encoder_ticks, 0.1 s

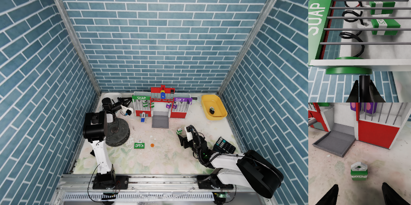R joints 35 73 7 39 12 5, 277 -154 71, 84 33 -43, 37 -93 1, 68. L joints 8 123 65 55 60 91, 516 228 163, 61 -79 -2, -3 0 -100, 16. Camera -126 60 893, 64 -1 -77, 0 -100 1
2443,2877,2133,2495,2189,2110,68,2143,3445,2785,2673,2732,3085,16

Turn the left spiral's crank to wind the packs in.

2443,2877,2133,2495,2189,2110,69,2143,3447,2789,2676,2727,3084,11
